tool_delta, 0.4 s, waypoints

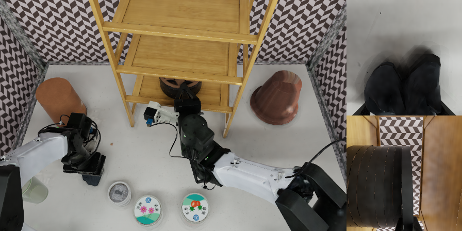R 24 576 423, -9 0 100, -2 -100 0, 9. L -284 813 270, 0 100 0, 99 0 -11, 73. Camera 830, -1 86 51, 100 1 0

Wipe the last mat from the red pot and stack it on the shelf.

R500500500499500501541 L501500499500501500521
